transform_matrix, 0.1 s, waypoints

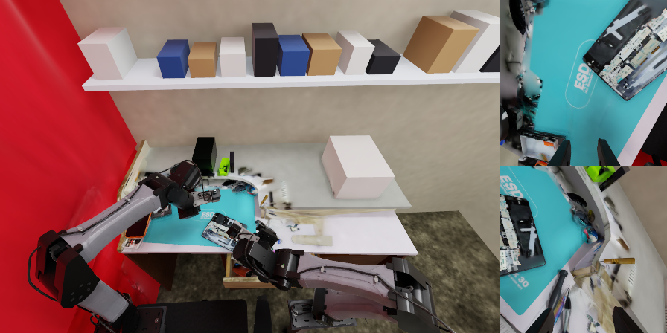R 223 -104 166, 87 10 -48, 45 -58 68, 52. L 320 112 165, 32 -14 -94, -93 -23 -28, 25. Camera -99 -68 844, 67 -3 -74, -4 -100 0
right matrix: 0.214 0.446 0.869 0.223 0.807 -0.582 0.100 -0.104 0.550 0.680 -0.484 0.166; gripper: 0.052
left matrix: 0.174 -0.931 0.320 0.320 -0.964 -0.228 -0.139 0.112 0.202 -0.284 -0.937 0.165; gripper: 0.025

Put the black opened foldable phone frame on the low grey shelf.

right matrix: 0.041 0.356 0.933 0.218 0.857 -0.493 0.151 -0.056 0.514 0.794 -0.326 0.163; gripper: 0.045
left matrix: -0.111 -0.948 0.297 0.330 -0.988 0.074 -0.132 0.064 0.103 -0.309 -0.946 0.147; gripper: 0.013
